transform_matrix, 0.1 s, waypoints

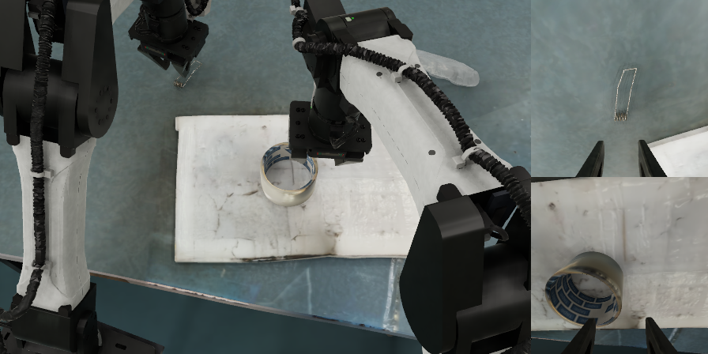R 340 10 99, 1 1 -100, 29 -96 0, 45. L 440 280 54, 1 0 -100, -7 -100 0, 31. Camera -2 -2 719, 42 11 -90, 33 -94 4
right matrix: 0.956 0.294 0.012 0.340 0.294 -0.956 0.008 0.010 0.014 -0.004 -1.000 0.099; gripper: 0.045
left matrix: 0.998 -0.068 0.007 0.440 -0.068 -0.998 0.004 0.280 0.007 -0.004 -1.000 0.054; gripper: 0.031

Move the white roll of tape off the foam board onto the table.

right matrix: 0.953 0.302 0.012 0.341 0.302 -0.953 0.001 0.010 0.012 0.003 -1.000 0.090; gripper: 0.046
left matrix: 0.998 -0.069 0.005 0.440 -0.069 -0.998 0.005 0.280 0.005 -0.005 -1.000 0.053
